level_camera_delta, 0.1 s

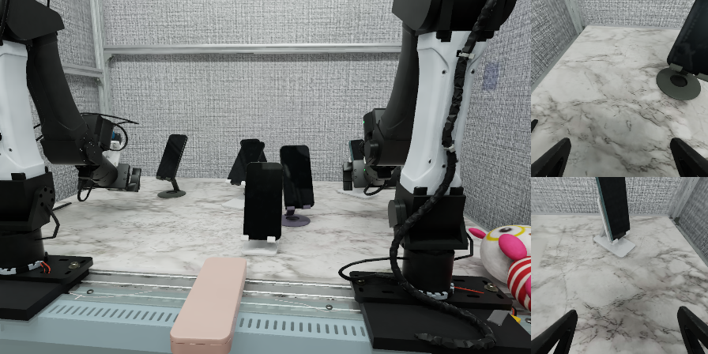R 264 188 784, 21 45 87, 98 -8 -20, 98. L -392 213 846, -11 50 86, 99 7 8, 98. Camera 276, 0 22 98, 100 0 0

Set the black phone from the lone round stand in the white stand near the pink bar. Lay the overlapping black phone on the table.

R476486470494490502500 L516482518492511498500
